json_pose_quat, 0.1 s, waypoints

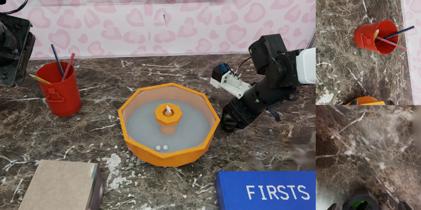R 411 -200 39, 36 29 -88, 67 -74 3, 58. L 342 233 265, 62 10 -78, 78 -24 58, 27. Camera -56 19 543, 71 -4 -70, -6 -100 0
{"right": {"position": [0.411, -0.200, 0.039], "rotation": [0.073, -0.906, -0.350, -0.229], "gripper": 0.058}, "left": {"position": [0.342, 0.233, 0.265], "rotation": [0.167, 0.732, 0.595, 0.286], "gripper": 0.027}}

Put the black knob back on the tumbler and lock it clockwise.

{"right": {"position": [0.403, -0.199, 0.019], "rotation": [0.079, -0.909, -0.354, -0.206]}, "left": {"position": [0.342, 0.234, 0.265], "rotation": [0.167, 0.734, 0.593, 0.287], "gripper": 0.029}}
